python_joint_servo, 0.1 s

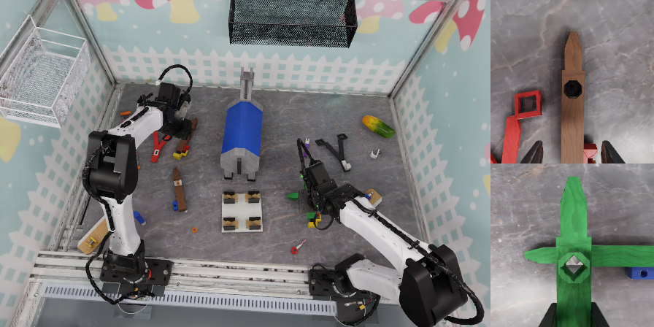R joints 31 66 39 -40 10 25, 229 -203 78, 41 4 -91, 8 -100 -1, 24. L joints -8 115 86 -37 3 8, 466 234 65, 38 -10 -92, -27 -96 -1, 45. Camera -145 -12 944, 49 2 -87, 6 -100 1
right.servo_j([0.537, 1.154, 0.676, -0.698, 0.180, 0.430])
right.gripper.move(0.024)
left.servo_j([-0.132, 2.012, 1.504, -0.654, 0.051, 0.138])
left.gripper.move(0.045)

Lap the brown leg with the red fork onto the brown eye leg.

right.servo_j([0.537, 1.154, 0.676, -0.698, 0.179, 0.430])
right.gripper.move(0.000)
left.servo_j([-0.135, 2.071, 1.483, -0.592, 0.052, 0.133])
left.gripper.move(0.046)
